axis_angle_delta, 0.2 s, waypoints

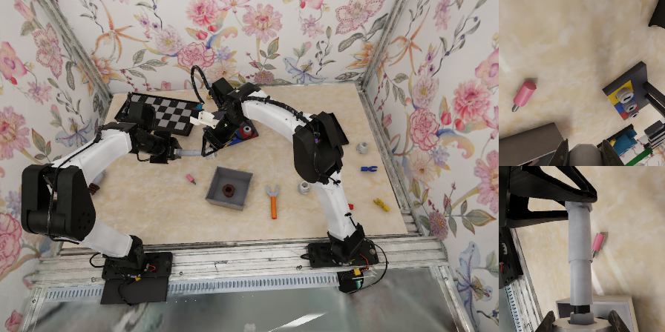R 308 85 153, -19 61 -77, 74 -42 -52, 41. L 334 192 115, 34 -38 -86, 90 -15 41, 27. Camera -183 -39 834, 53 0 -85, -5 -100 -3

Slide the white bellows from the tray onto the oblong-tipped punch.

right position: 0.4 1.4 -0.4; rotation: 0.47 -0.40 0.79 1.2; gripper: 0.0
left position: 0.0 0.0 0.0; gripper: 0.0
